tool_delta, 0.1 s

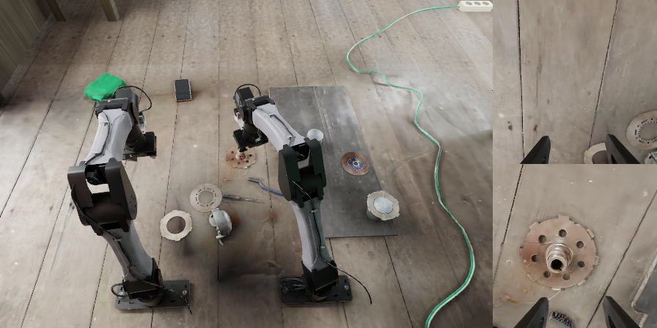R 26 817 618, -5 98 21, 91 -4 41, 54. L -308 762 530, -3 99 14, 99 0 16, 54. Camera 891, 2 83 55, 100 -2 0

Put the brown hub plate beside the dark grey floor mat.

R513482505504502500501 L500500500500500500501
